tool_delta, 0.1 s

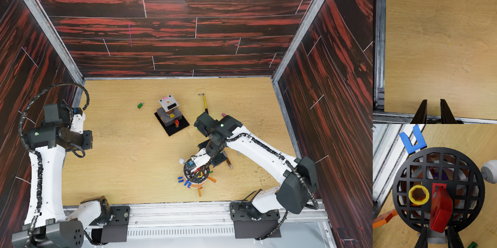R 87 782 275, -21 97 -16, -56 2 83, 22. L -362 706 327, -4 93 37, 99 0 11, 19. Camera 936, 1 86 50, 100 -1 0

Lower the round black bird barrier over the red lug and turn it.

R500504499504500486499 L500500500500500500501
